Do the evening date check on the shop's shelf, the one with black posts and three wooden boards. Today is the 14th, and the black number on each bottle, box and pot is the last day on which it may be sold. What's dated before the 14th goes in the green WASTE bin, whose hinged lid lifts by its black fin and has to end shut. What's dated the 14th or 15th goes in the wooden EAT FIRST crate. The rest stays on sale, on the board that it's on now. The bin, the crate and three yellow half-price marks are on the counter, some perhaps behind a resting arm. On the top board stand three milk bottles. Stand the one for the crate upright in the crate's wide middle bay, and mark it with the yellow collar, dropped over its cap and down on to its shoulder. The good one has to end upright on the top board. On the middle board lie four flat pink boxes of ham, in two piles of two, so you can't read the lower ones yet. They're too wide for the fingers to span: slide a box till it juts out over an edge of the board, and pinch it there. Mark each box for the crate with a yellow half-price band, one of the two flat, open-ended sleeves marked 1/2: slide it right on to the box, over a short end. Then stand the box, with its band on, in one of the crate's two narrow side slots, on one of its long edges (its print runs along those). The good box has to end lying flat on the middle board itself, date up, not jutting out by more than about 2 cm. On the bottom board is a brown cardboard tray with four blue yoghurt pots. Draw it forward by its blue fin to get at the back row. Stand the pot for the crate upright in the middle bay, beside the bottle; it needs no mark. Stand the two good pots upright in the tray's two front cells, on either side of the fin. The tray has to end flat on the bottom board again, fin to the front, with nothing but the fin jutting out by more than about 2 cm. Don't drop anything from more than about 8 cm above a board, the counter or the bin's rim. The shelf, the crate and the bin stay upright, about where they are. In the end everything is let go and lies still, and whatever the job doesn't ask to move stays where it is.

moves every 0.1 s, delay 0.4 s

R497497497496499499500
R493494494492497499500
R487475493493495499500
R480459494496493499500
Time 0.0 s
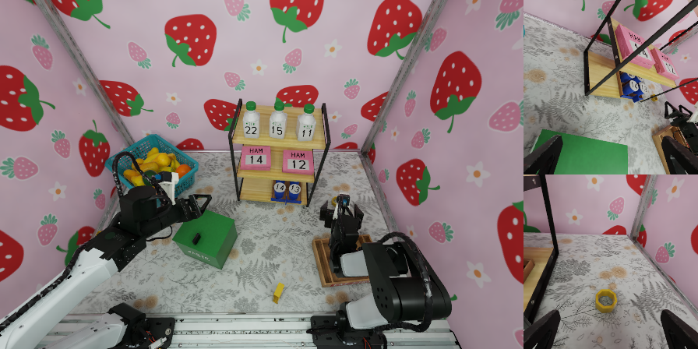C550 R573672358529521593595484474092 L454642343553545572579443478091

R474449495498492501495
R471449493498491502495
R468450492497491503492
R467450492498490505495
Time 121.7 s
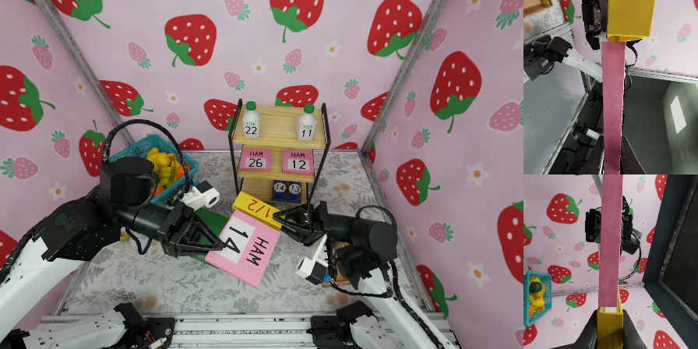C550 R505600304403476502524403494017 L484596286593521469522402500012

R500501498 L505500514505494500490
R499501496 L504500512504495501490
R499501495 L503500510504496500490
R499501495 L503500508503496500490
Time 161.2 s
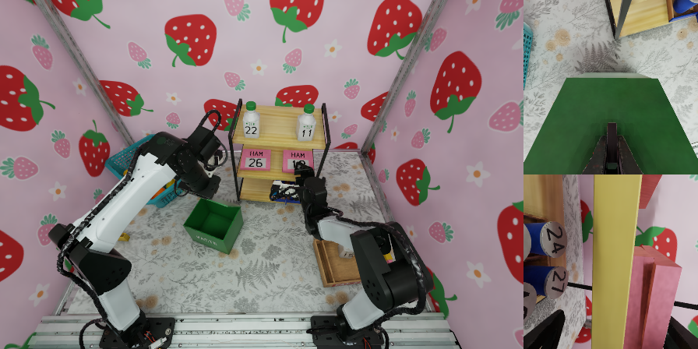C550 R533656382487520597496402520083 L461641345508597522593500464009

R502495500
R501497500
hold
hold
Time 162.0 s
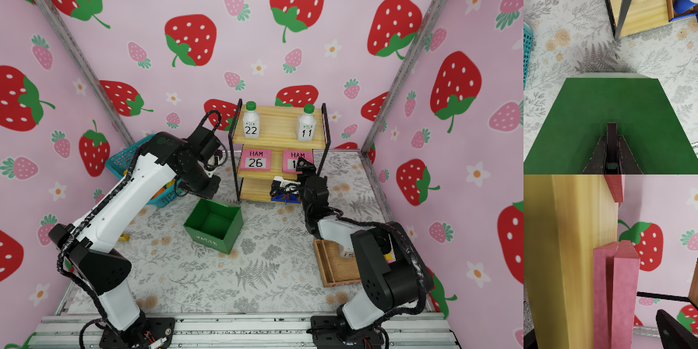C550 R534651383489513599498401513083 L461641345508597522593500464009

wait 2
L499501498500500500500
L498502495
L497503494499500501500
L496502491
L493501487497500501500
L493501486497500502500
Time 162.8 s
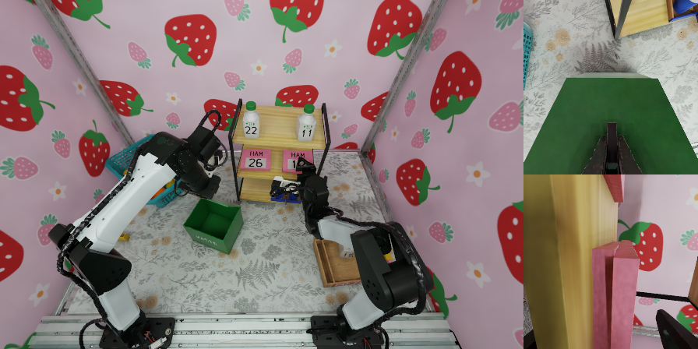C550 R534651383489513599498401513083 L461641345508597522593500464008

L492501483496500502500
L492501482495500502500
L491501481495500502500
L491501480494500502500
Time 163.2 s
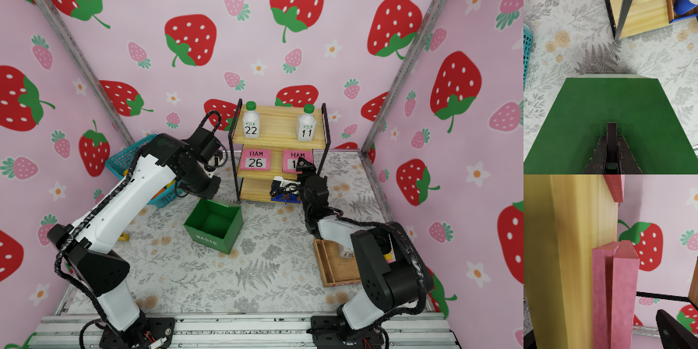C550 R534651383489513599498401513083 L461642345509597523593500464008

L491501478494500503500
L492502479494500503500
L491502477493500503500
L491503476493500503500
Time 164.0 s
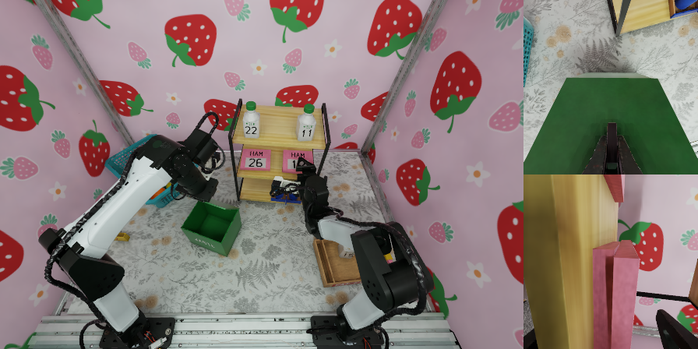C550 R534651383489513599498401513083 L459641342508597522594500465008

L493503479493501503500
L494503481493501503500
L494504482493501503500
L494504482494501503500
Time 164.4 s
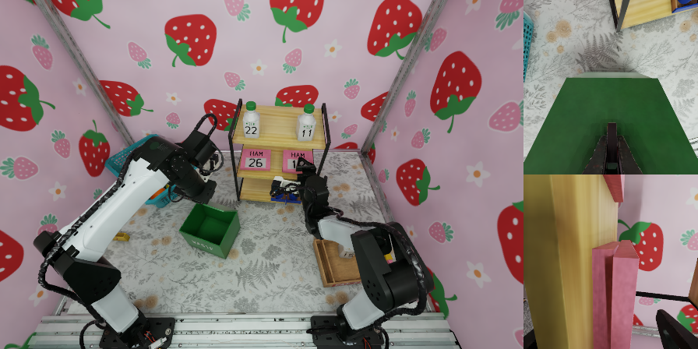C550 R534651383489513599498401513083 L458641340508597521594500465008

L494503483494501502500
L495503484494501502500
L496502488495500502500
L498502494
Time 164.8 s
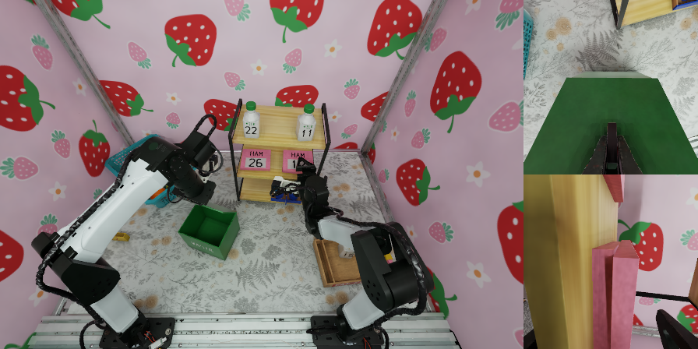C550 R534651383489513599498401513083 L458641339507598521594500465008

L500501498
hold
hold
hold
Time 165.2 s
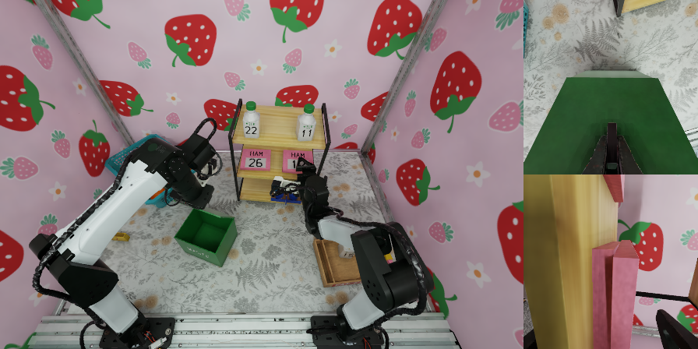C550 R534651383489513599498401513083 L456641335505599516593501465008

R498505501502499500500
R497510502504499501500
R497518502503499501500
R497530501
R498536498
R498535496498500499500
R497528493498501499500
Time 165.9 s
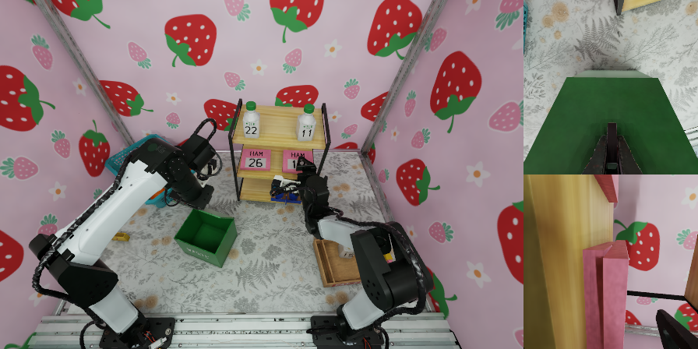C550 R534650384489509599500400509083 L456641335505599516594501465008

R494522491497501499500
R493518485
R494518481497500499500 L501501502
R497519478496500499500 L501501502
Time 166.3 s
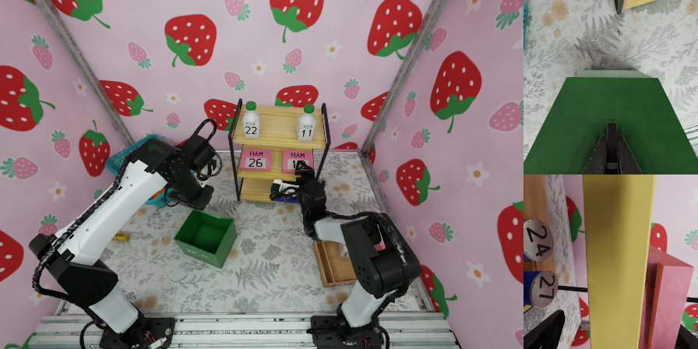C550 R534657384489511599499401511083 L456641335505599516594501465008

R498520476495500498500 L501501502
R499517479493500498500 L501501502
R499515482491500497500 L501501502
R500505486491500497500 L501501502
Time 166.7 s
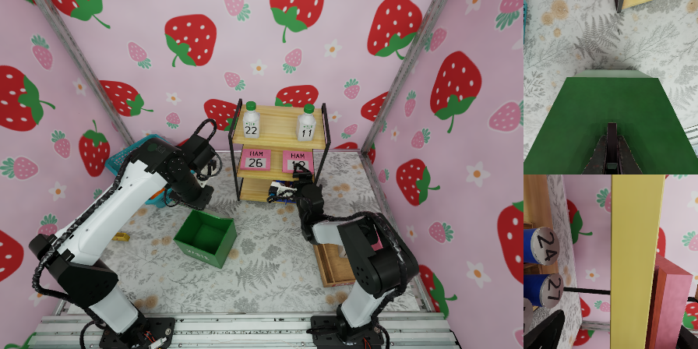C550 R532657381489509599500400509083 L456641334505599515594501465008

R500496489492500497500 L501501502
R499488489496500498500 L501501502
R498484490500499500500 L501501502
R495486484504494500500 L501501502
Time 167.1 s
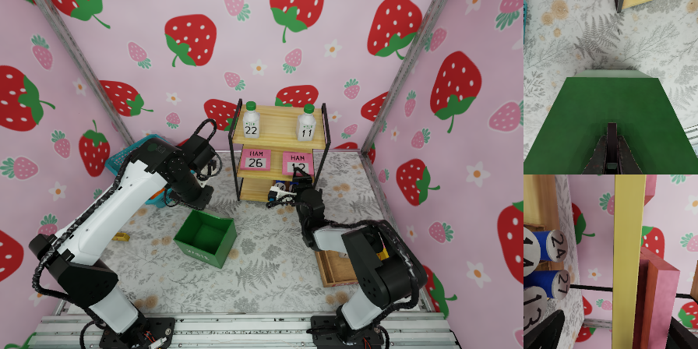C550 R531656376488512599499401512083 L456641334505599515594501465008

R493490478506489501500 L501501502
R495499477506487500491 L501501502
R497503482505488499491 L501501502
R499503487505489498495 L501501502
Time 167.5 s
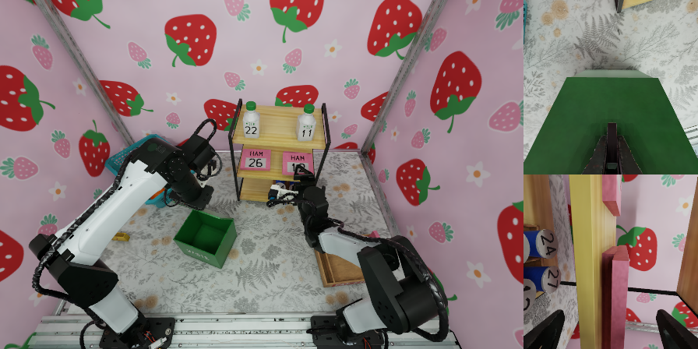C550 R531648373487510599500400510083 L456641334505599515594501465008

R501503491504492498489
R503504493504494498489
R502505495503496498494
R502506496502497498466
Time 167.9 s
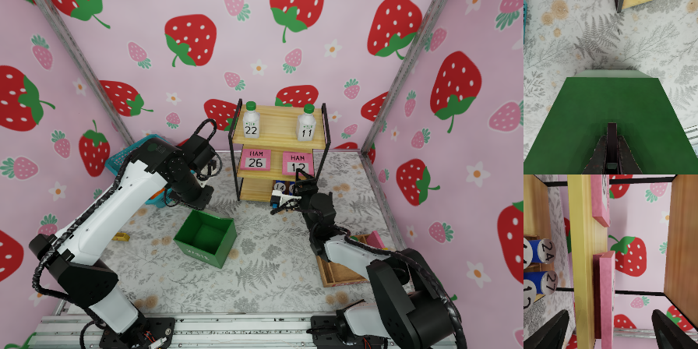C550 R530647368477506597500400506075 L456641334505599515594501465008

R500507497501498498466
R500508497500499498483
R501509497
R501510497
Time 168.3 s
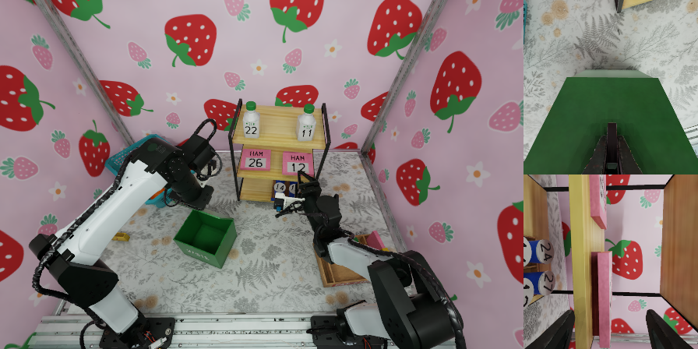C550 R531646367473503596501400503049 L456641334505599515594501465008

R501509498
R500507499
R500505500
R500505500
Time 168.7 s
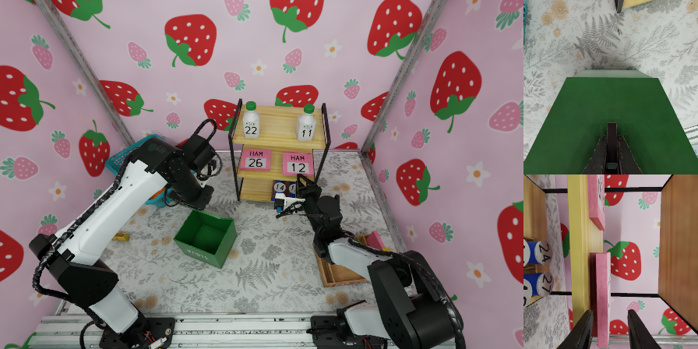C550 R531647366472502596500400503031 L456641334505599515594501465008

R500503500
hold
hold
hold
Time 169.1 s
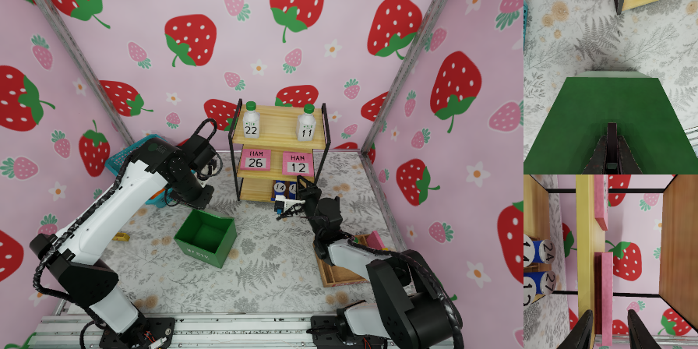C550 R531648366472503596499400502031 L456641335505599516594501465008

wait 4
R500501501500500500540
R500501501500500500540
R500501500500500500533
R500499500500500500514
R500498500501500500507
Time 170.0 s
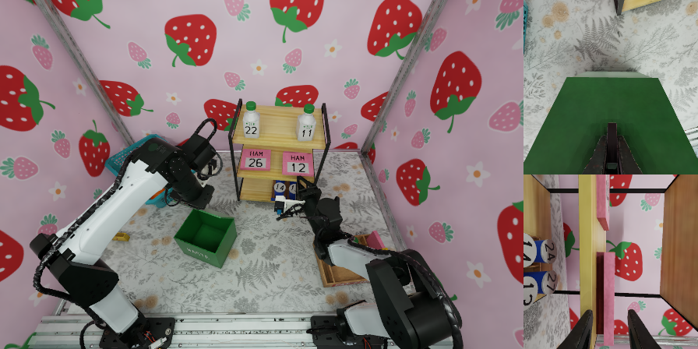C550 R531648366472503596499400503050 L456641335505599516594501465008

hold
hold
hold
R504505501497506500500
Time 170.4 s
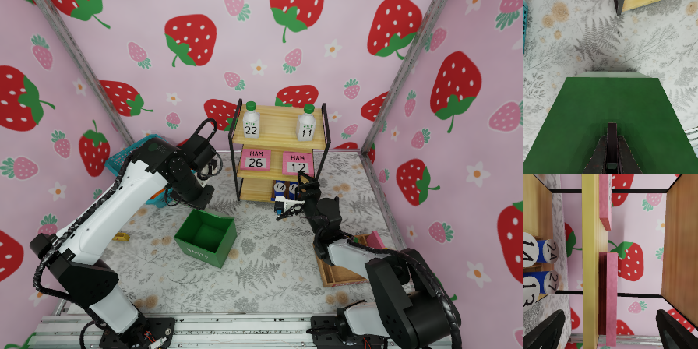C550 R531649366472503596499400503083 L456641335505599516594501465008

R508511502493512499500
R509513502490515499500
R506513501489516499500
R503505504492513500500
R500496506496509501500
R500491515499505502500
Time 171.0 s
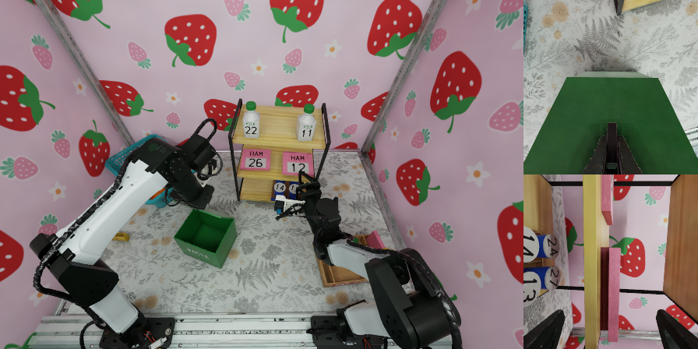C550 R532650366477506597498400506083 L456641335505599516594501465008

R498491522
R499495527
R500499526
R503501523
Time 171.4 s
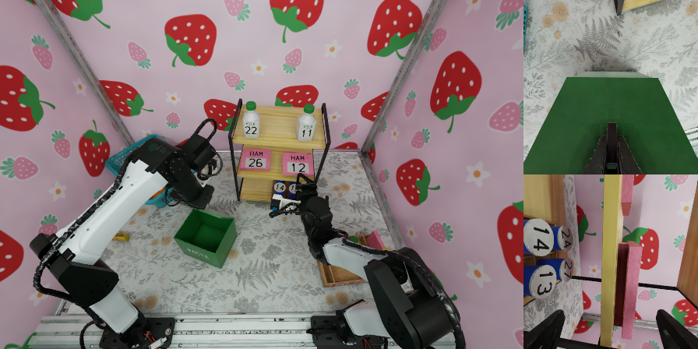C550 R532652367487513598497401512083 L456641335505599516594501465008

R501500515
R499499513
R499499512
R500499513
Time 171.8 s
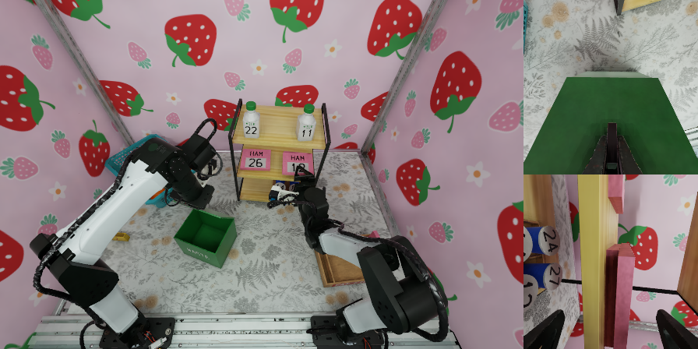C550 R532651374489512599497401512083 L456641335505599516594501465008

R500499513
R499499512
R499499513
R499499511
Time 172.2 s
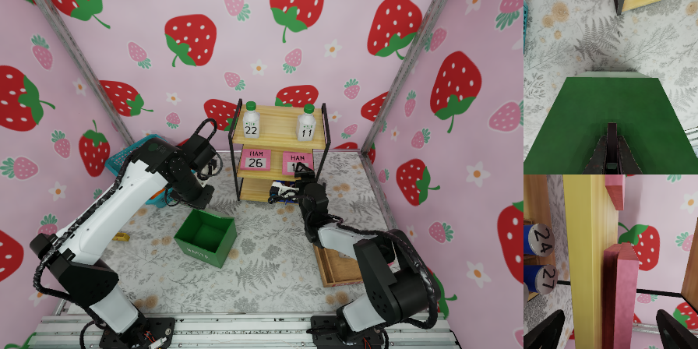C550 R533651378489512599498401512083 L456641335505599516594501465008

R499500508
R499500505
R499500504
R499500504
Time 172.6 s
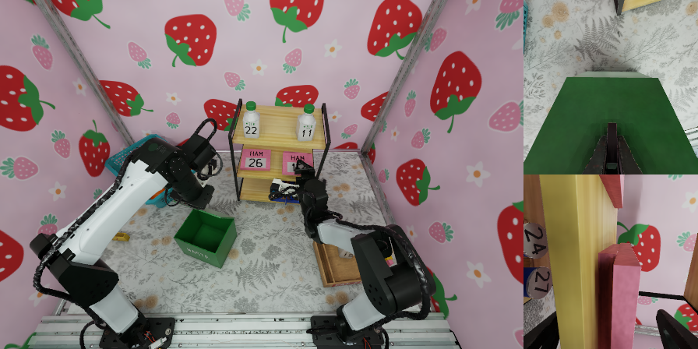C550 R533651381489512599498401512083 L456641335505599516594501465008

R499500503
R499501502
hold
hold
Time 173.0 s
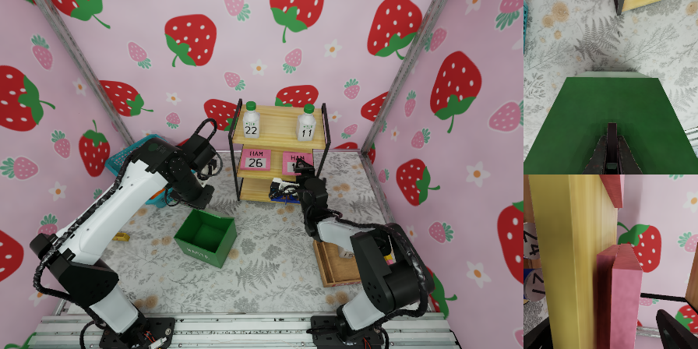C550 R533651382488513599498401512083 L456641335505599516594501465008

hold
hold
hold
R501504501503501500500
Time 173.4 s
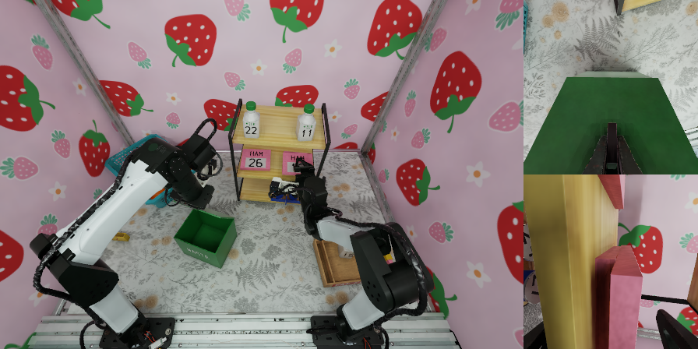C550 R533651382488514598498401514083 L456641335505599516594501465008

R501509501504501501500
R501517501504501501500
R502520498504501501500
R502521496503501501500
R502519495
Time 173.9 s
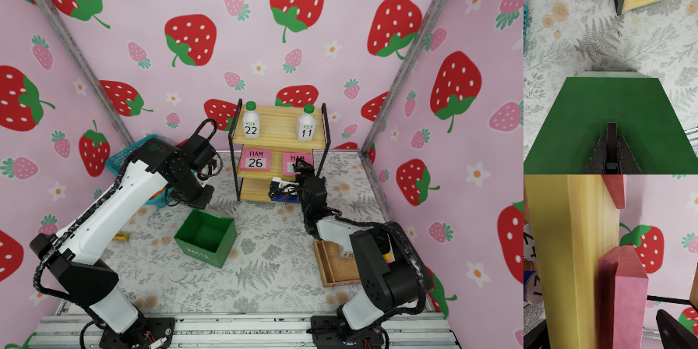C550 R532653383488514598499401514083 L456641335505599516594501465008

R501521489499501499500
R499524484496501498500
R499525479493501498500
R499526475492502497500
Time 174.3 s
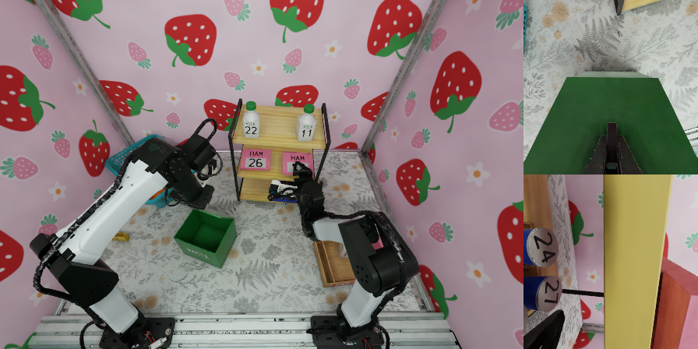C550 R532657384488509599500400509083 L456641335505599516594501465008

R499524474490501496500
R499522475488501495500
R499512480487500495500
R500502484487500495500
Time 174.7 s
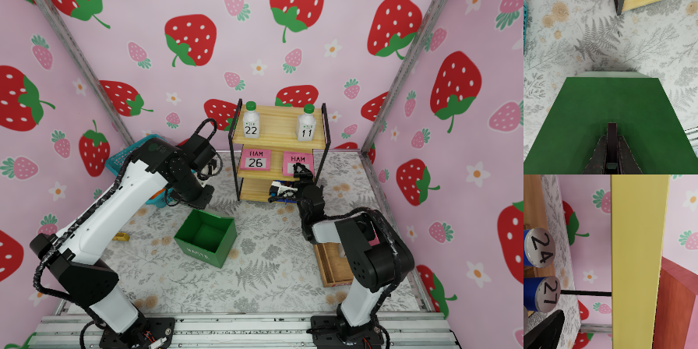C550 R532657383488506599501400506084 L456641335505599516594501465008

R499490484492500497500
R498479485498500499500
R495476481503497500500
R495479478505496501500
